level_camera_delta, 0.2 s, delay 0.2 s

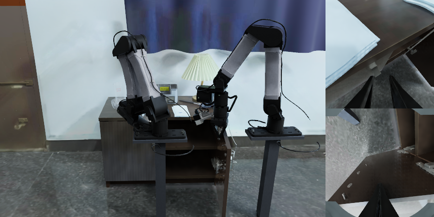R 242 547 1127, 2 100 -1, 31 0 95, 0. L -52 585 1239, 41 64 65, 86 -3 -52, 36. Camera 691, 0 35 94, 100 1 0

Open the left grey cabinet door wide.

R498500500500500501500 L500503511501498502499
